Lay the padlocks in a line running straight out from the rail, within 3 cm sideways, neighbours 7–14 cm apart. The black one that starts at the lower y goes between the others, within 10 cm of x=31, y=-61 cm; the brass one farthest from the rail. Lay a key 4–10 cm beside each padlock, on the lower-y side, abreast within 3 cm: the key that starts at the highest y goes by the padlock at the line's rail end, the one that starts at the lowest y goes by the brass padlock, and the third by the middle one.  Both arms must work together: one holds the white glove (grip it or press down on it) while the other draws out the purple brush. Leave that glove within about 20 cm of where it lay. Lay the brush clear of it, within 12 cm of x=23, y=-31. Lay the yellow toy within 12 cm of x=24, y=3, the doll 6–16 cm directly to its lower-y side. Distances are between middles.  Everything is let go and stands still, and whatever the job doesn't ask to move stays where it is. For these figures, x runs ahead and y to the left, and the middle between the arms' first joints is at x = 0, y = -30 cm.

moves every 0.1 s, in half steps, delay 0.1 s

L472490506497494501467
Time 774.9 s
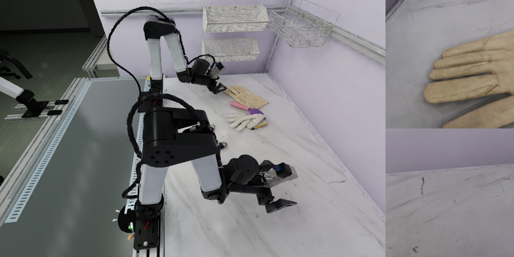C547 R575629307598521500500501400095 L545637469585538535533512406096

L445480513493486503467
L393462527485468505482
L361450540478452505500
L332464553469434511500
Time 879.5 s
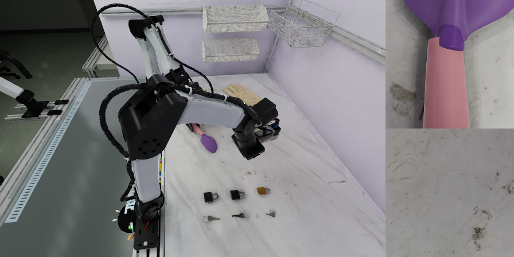C547 R554632340536592513536499407012 L504653391530587460420500440045

R504494505 L497506505
R501498503 L495506504
L495506504
L496506502
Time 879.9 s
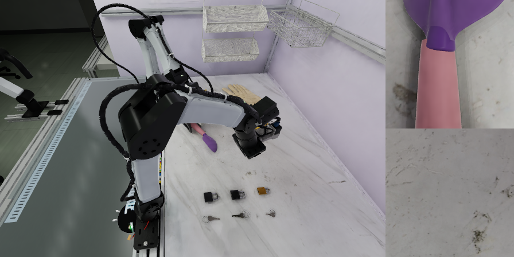C547 R554631341537592513536499407012 L504653391531587461420501439054

L496504502
L496504502
L496504502
L496504502
L496504502
L498504503
L496504502
L498504503
L498504503
L496504502
L498504503
L498504503
L498474503
L498446503
L480410490505508503532
L469374471507516500532
L434380435514538500517
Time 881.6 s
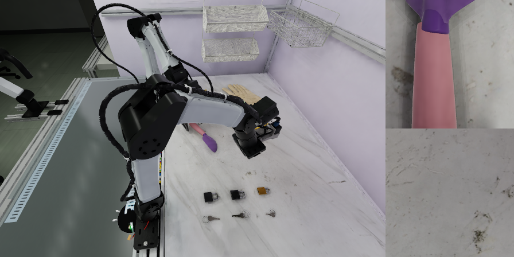C547 R554631341537592513536499407012 L502649391527589464419501441078

L399410425527552503500
L373456427542564508500
L371482435550568508500
L380488439551570506500
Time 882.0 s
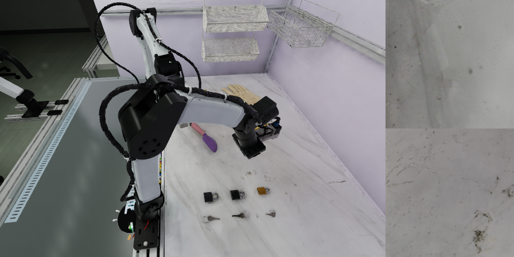C547 R554631341537592513536499407012 L485637375515594468405504470086

L384482437547574504500
L383476431543572503500
L378476431542568505500
L400478449534552502500
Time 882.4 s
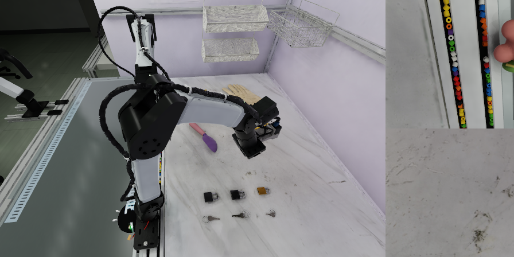C547 R554631341537592513536499407012 L464638361502599488401504510086

L425478469527536503500
L465476499518518502500
L489474510509506501500
L500476512
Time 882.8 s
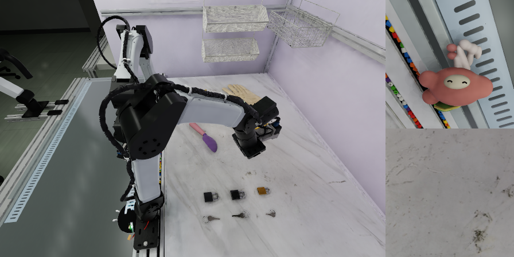C547 R554631341537592513536499407012 L452638354500600500405500530086

L503476507
L502476504
L501476503
L501476498
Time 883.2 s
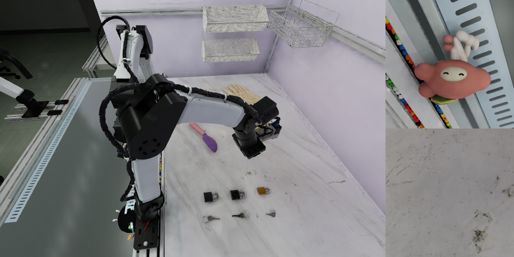C547 R554631341537592513536499407012 L452638355500600503405500530086

L502478497
L502484497
L501488498
L502488497
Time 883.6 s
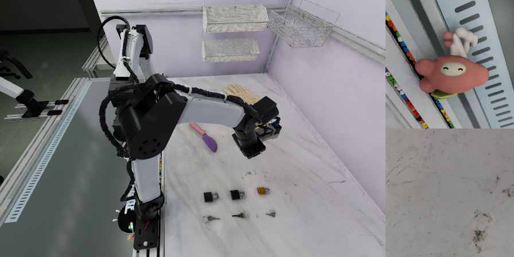C547 R554631341537592513536499407012 L452636355500600503405499530086

L502490497
L502494497
hold
hold
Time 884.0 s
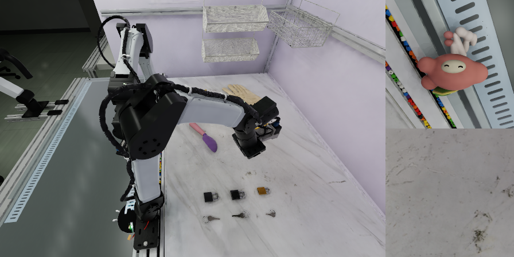C547 R554631341537592513536499407012 L452635355500600502405500530086

hold
L493528489
L488554478500502500500
L487586475
L486618482
L487618494507502500500
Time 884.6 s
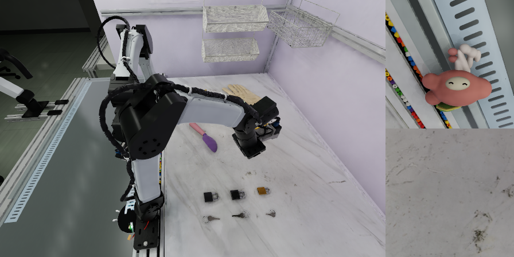C547 R554631341537592513536499407012 L451638352500600498405501531086

L491598499507502500500
L493562496
L492544497
L492540505
